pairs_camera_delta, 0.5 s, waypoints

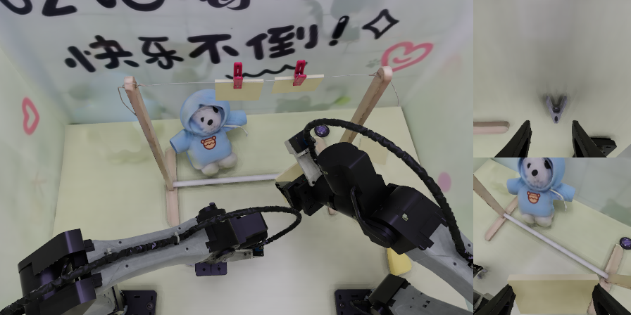R 118 37 682, -44 -20 87, 80 -53 28, 77. L -66 230 788, -14 40 91, 5 92 -40, 43. Camera 872, 0 -41 -91

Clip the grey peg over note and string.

R: position x=-5 y=-12 z=-14 rotation rx=+4.5 ry=-3.5 rz=+0.8 grip=-5 | L: position x=-9 y=+10 z=+6 rotation rx=-1.2 ry=-2.1 rz=+0.2 grip=-1
